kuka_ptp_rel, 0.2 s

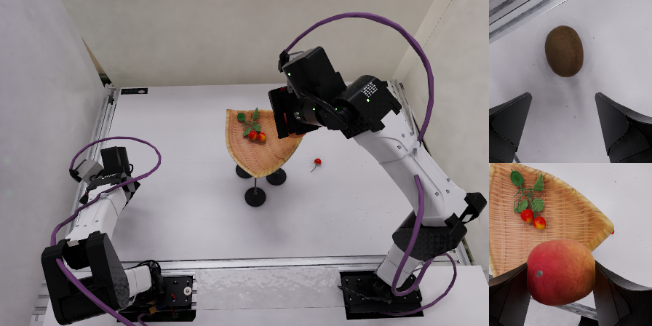R joints 42 101 127 -73 16 19, 321 -56 344, 65 24 -72, 32 -95 -2, 62. L joints 13 76 41 -30 -33 -41, 242 443 81, 23 63 -75, 90 -42 -8, 80. Camera -97 42 888, 50 2 -87, -1 -100 -2

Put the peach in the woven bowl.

R: PTP_REL {A1 2.89, A2 2.20, A3 2.43, A4 -0.45, A5 0.96, A6 1.66}
R: GRIP(21.2)
L: PTP_REL {A1 0.08, A2 -0.05, A3 -0.11, A4 0.11, A5 0.04, A6 0.08}
L: GRIP(80.8)
